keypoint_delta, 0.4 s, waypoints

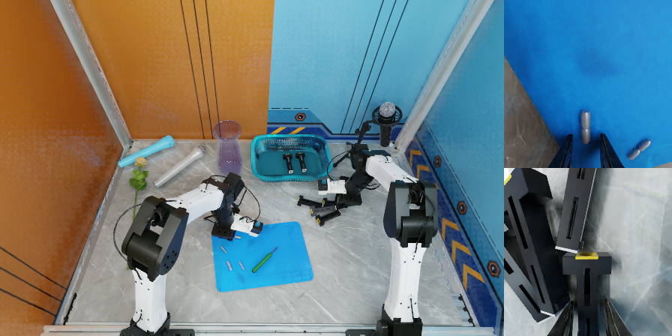R 315 884 570, -25 97 1, 8 1 100, 29. L -66 884 444, 13 99 -3, -22 0 -98, 27. Camera 900, 0 77 64, 100 -1 0

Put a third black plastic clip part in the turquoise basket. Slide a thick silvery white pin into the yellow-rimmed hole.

R500500500502501529498500471 L500500501507500526495500474
